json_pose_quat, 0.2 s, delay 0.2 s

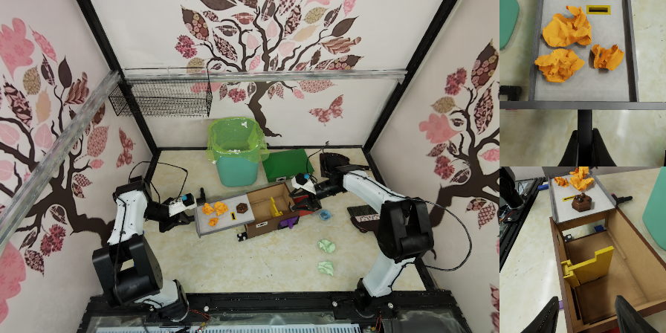R 319 -102 157, -6 85 -53, 99 1 -10, 56. L 253 293 153, 15 -57 -81, -96 -26 0, 12. Camera -124 62 889, 64 0 -76, -2 -100 -1
{"right": {"position": [0.319, -0.102, 0.157], "rotation": [0.376, -0.631, -0.604, -0.309], "gripper": 0.056}, "left": {"position": [0.253, 0.293, 0.153], "rotation": [0.187, 0.756, -0.578, 0.245], "gripper": 0.012}}

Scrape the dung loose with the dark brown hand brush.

{"right": {"position": [0.303, -0.161, 0.156], "rotation": [0.315, -0.702, -0.531, -0.355]}, "left": {"position": [0.253, 0.294, 0.153], "rotation": [0.188, 0.755, -0.579, 0.245], "gripper": 0.000}}
